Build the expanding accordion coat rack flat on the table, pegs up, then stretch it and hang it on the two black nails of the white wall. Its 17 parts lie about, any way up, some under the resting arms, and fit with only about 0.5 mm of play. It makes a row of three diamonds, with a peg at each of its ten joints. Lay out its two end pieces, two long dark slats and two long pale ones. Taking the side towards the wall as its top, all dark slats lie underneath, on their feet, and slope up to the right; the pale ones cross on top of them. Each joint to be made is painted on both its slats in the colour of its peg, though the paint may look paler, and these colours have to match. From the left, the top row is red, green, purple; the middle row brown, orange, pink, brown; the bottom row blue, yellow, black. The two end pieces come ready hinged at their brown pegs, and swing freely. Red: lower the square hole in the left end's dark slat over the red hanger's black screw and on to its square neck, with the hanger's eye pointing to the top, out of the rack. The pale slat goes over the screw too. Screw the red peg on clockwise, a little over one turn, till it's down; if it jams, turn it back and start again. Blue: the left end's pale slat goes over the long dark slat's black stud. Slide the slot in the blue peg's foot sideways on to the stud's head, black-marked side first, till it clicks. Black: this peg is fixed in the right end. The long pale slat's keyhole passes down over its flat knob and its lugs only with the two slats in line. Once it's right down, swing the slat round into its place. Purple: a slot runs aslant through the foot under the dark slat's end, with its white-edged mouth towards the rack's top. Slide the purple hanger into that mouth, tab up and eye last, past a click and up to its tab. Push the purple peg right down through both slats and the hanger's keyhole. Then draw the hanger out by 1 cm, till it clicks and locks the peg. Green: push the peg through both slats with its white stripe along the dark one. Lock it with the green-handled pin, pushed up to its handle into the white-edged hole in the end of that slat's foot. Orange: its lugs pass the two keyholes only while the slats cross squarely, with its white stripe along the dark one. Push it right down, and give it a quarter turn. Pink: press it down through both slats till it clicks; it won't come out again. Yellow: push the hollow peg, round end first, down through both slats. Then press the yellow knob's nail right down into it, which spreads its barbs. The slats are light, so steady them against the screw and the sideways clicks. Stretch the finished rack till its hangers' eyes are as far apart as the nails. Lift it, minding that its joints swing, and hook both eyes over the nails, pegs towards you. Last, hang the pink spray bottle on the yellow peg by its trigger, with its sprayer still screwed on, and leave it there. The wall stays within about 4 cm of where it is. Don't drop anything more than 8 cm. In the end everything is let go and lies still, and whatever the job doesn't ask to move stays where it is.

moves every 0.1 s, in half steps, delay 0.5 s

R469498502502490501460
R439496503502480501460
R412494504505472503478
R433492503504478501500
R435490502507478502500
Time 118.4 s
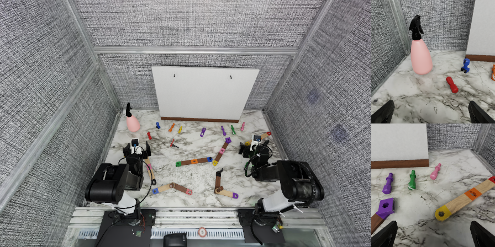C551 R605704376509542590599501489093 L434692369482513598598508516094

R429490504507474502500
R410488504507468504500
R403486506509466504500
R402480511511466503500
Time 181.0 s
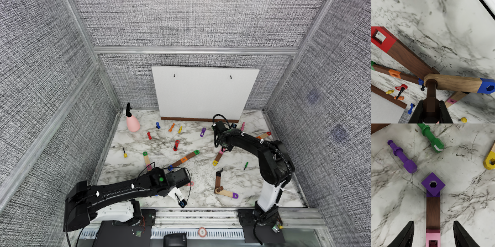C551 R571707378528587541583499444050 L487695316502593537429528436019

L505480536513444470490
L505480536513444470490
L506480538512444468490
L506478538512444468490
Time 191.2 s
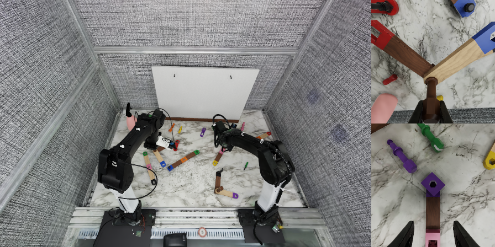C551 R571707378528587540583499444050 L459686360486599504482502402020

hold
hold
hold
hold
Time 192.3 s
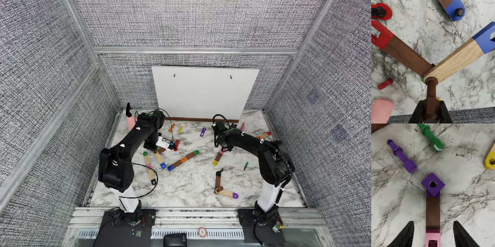C551 R571707378528587540583499444050 L459687359488599499482497402020

L512502505
L508506500
L506512500
L506518500
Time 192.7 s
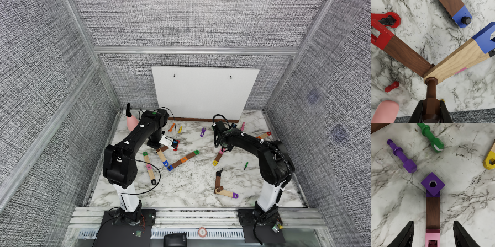C551 R571707378528587540583499444050 L464687362488599500480497402020

L506516500
L506522500
L506524500
L506524500
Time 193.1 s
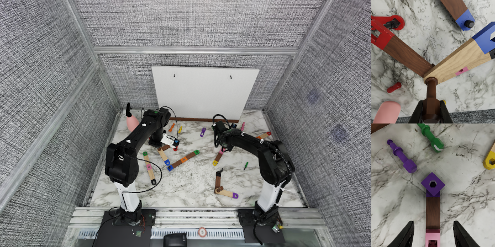C551 R571707378528587540583499444050 L465687363488599500481497402020

L507518502
L507514504
L507512502
L506512500
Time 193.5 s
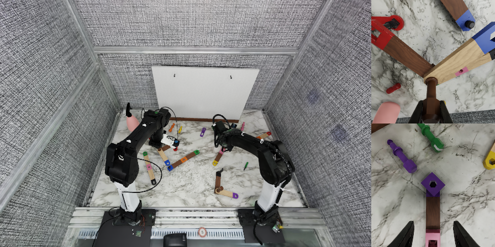C551 R571707378528587540583499444050 L465688363488599499481497402020

L506512500
L506512500
L504510501
L502506501
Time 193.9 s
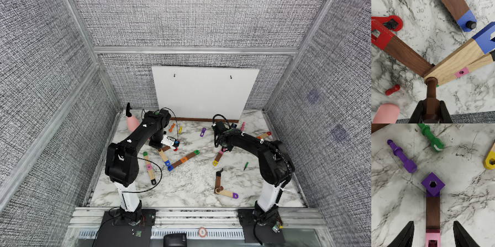C551 R571707378528587540583499444050 L465689363488599500481497402020

hold
hold
hold
hold
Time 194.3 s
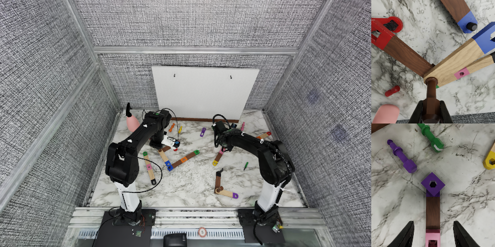C551 R571707378528587540583499444050 L465691363488599499481497402020

hold
L498500500
L499502502
hold
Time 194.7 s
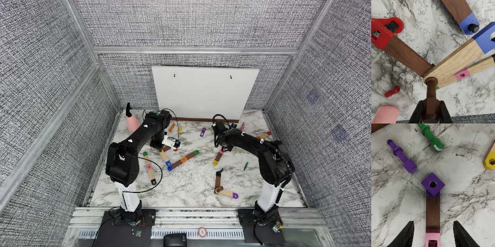C551 R571707378528587540583499444050 L465691363488599500482497402020

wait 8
L499500502
L497502503
L497508503
L499512502
L500518500
L498520499
L498522499
L498520499
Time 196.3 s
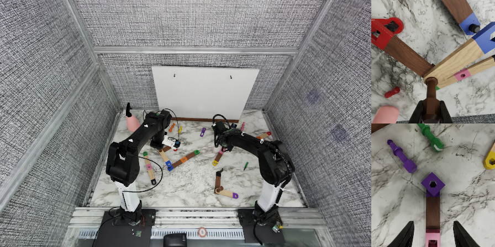C551 R571707378528587540583499444050 L466691363488599500482498402020

L498516499
L498510499
L498506499
L498506499
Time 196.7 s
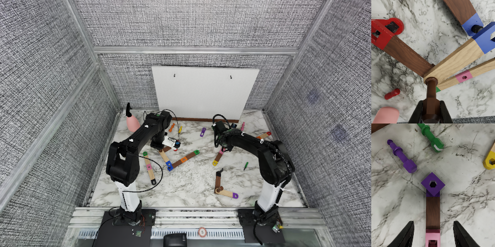C551 R571707378528587540583499444050 L466693364488599500482498402020

L497506497
L497506497
L499504496
hold
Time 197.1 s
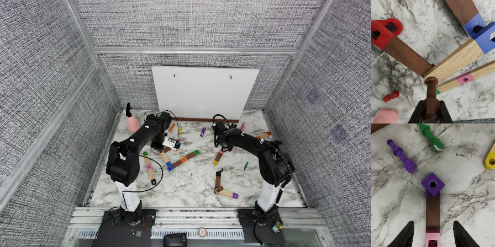C551 R571707378528587540583499444050 L466695364488599500482498402020

hold
hold
L498502499
L498502499
L498502499
